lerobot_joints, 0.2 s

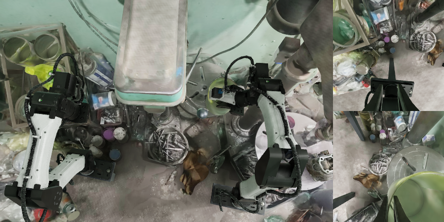R joints 8 98 83 -69 -37 -87, 313 -162 159, 0 61 -79, 99 10 7, 9. L joints 5 57 66 -87 -2 0, 159 328 191, 20 5 -98, 9 -100 -3, 23. Camera -70 -34 1041, 34 7 -94, 20 -98 0
{"right_j1.pos": 8.5, "right_j2.pos": 97.8, "right_j3.pos": 82.8, "right_j4.pos": -68.8, "right_j5.pos": -37.2, "right_j6.pos": -86.7, "right_grip.pos": 9, "left_j1.pos": 4.5, "left_j2.pos": 57.4, "left_j3.pos": 66.1, "left_j4.pos": -87.0, "left_j5.pos": -1.9, "left_j6.pos": -0.2, "left_grip.pos": 25}

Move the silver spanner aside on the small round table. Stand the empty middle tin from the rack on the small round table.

{"right_j1.pos": 13.3, "right_j2.pos": 103.8, "right_j3.pos": 88.8, "right_j4.pos": -65.4, "right_j5.pos": -39.7, "right_j6.pos": -80.1, "right_grip.pos": 0, "left_j1.pos": 4.8, "left_j2.pos": 57.7, "left_j3.pos": 66.7, "left_j4.pos": -85.6, "left_j5.pos": -0.1, "left_j6.pos": 0.1, "left_grip.pos": 25}
